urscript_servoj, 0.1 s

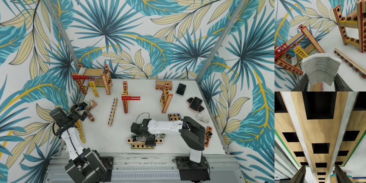R joints 67 110 72 -66 7 -21, 129 -52 32, -1 -25 -97, 100 -2 -1, 53. L joints 43 60 38 -10 64 58, 298 373 235, 88 -40 -25, -47 -75 -47, 43. Camera -114 65 896, 62 -2 -78, -1 -100 2
servoj([1.1646, 1.9155, 1.2587, -1.1506, 0.1135, -0.3738]) # right
rq_move(111) # right
servoj([0.7426, 1.0430, 0.6685, -0.1787, 1.1098, 1.0128]) # left
rq_move(137) # left

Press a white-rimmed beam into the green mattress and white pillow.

servoj([1.1622, 1.9103, 1.2603, -1.1500, 0.1217, -0.3869]) # right
rq_move(110) # right
rq_move(255) # left
